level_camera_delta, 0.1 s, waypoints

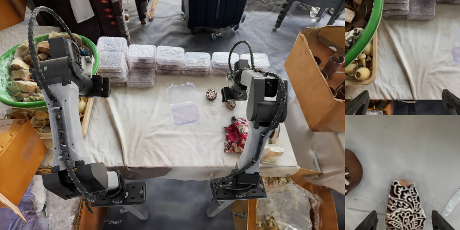R 277 847 607, -3 97 23, 100 0 10, 68. L -269 557 440, -1 88 48, 100 0 1, 93. Camera 878, -1 85 52, 100 1 0

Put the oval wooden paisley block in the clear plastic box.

R500502498499500500496
